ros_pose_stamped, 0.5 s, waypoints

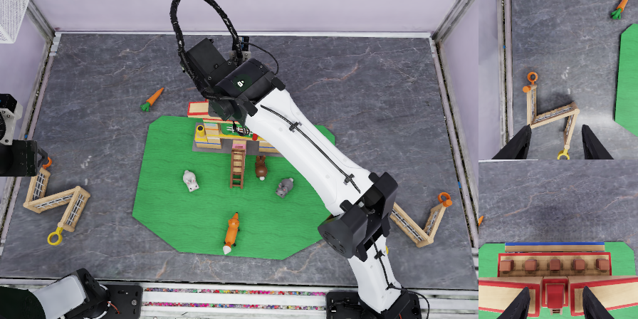R 394 -6 213, 52 -4 -85, -7 -100 0, 52. L 266 415 196, 41 -1 -91, 1 -100 1, 52. Camera -1 -28 863, 38 3 -93, 3 -100 -2
right_pose: {position: {x: 0.3942, y: -0.0057, z: 0.2128}, orientation: {x: 0.962, y: -0.033, z: 0.272, w: 0.010}}
right_gripper: {position: 0.0521}
left_pose: {position: {x: 0.2665, y: 0.4151, z: 0.1955}, orientation: {x: 0.978, y: 0.004, z: 0.207, w: 0.004}}
left_gripper: {position: 0.0517}

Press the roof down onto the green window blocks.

right_pose: {position: {x: 0.3930, y: -0.0044, z: 0.2332}, orientation: {x: 0.959, y: -0.033, z: 0.281, w: -0.005}}
right_gripper: {position: 0.0530}
left_pose: {position: {x: 0.2664, y: 0.4150, z: 0.1955}, orientation: {x: 0.978, y: 0.004, z: 0.207, w: 0.005}}
left_gripper: {position: 0.0527}
